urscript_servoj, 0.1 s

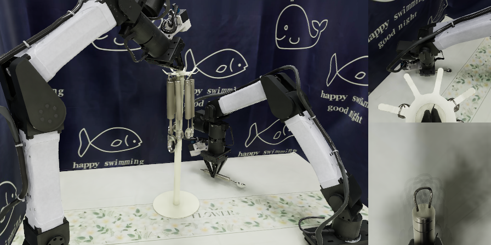R joints 31 131 102 -61 0 -7, 372 -130 25, 0 2 -100, 63 -78 -1, 15. L joints -54 95 126 -68 1 0, 242 24 429, 47 -65 -60, -81 -58 0, 0. Camera -523 178 550, 92 -20 -33, -21 -98 1
servoj([0.5445, 2.2799, 1.7738, -1.0576, -0.0056, -0.1288]) # right
rq_move(214) # right
servoj([-0.9481, 1.6579, 2.1983, -1.1932, 0.0098, 0.0017]) # left
rq_move(255) # left

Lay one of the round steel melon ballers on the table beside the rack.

servoj([0.5597, 2.3076, 1.7717, -1.0587, 0.0072, -0.1305]) # right
rq_move(149) # right
servoj([-0.9465, 1.6819, 2.2333, -1.2257, 0.0130, 0.0004]) # left
